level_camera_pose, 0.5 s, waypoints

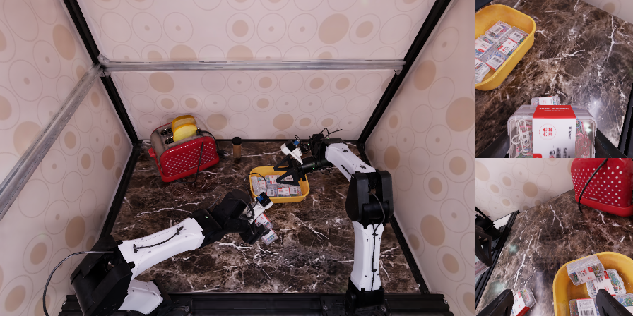R 157 725 536, -93 35 -10, 5 39 92, 81. L 78 737 346, 68 66 31, 49 -11 -86, 68. Camera 895, 0 76 65, 100 0 0
R539681384407535490505539592081 L519684336568566531549489414068

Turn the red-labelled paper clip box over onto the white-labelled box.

R543692390416553489494512599082 L520697336540588524556497417057
